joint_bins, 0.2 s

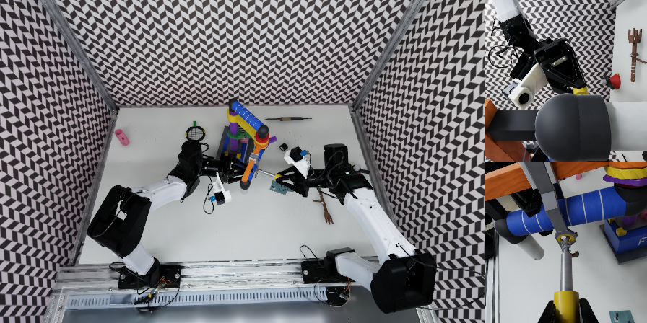R joints 8 67 49 -31 -55 -29, 259 -127 211, 25 86 -45, 90 -38 -23, 20. L joints -28 98 50 45 70 96, 272 -24 231, -15 -99 -2, 4 1 -100, 30. Camera -92 19 943, 49 -3 -87, -3 -100 2

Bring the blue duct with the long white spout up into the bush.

132 130 128 133 131 133 0 128 128 128 128 128 128 0
